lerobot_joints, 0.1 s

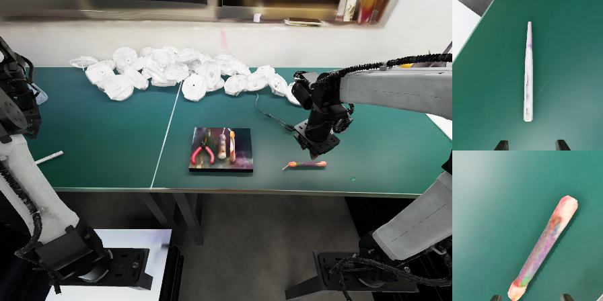R joints 20 96 67 -59 9 80, 295 -233 73, 11 -13 -99, -87 -49 -3, 38. L joints 33 128 120 -83 -20 -93, 327 593 119, -20 28 -94, 81 59 0, 32. Camera -88 3 547, 63 2 -78, 2 -100 -1
{"right_j1.pos": 19.6, "right_j2.pos": 95.6, "right_j3.pos": 67.3, "right_j4.pos": -58.5, "right_j5.pos": 9.4, "right_j6.pos": 80.3, "right_grip.pos": 40, "left_j1.pos": 33.4, "left_j2.pos": 127.6, "left_j3.pos": 120.2, "left_j4.pos": -83.3, "left_j5.pos": -19.8, "left_j6.pos": -92.6, "left_grip.pos": 34}

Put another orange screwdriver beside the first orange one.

{"right_j1.pos": 17.0, "right_j2.pos": 89.5, "right_j3.pos": 60.5, "right_j4.pos": -52.1, "right_j5.pos": 7.1, "right_j6.pos": 39.8, "right_grip.pos": 40, "left_j1.pos": 33.4, "left_j2.pos": 127.6, "left_j3.pos": 120.2, "left_j4.pos": -83.3, "left_j5.pos": -19.8, "left_j6.pos": -92.6, "left_grip.pos": 33}
